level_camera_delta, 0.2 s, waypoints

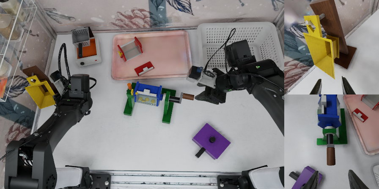R 144 689 308, -59 80 14, 24 1 97, 49. L -404 763 346, -78 47 41, 59 34 74, 32. Camera 905, -8 91 40, 100 8 0

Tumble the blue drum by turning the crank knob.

R503511498501499502501 L500500500500500500501
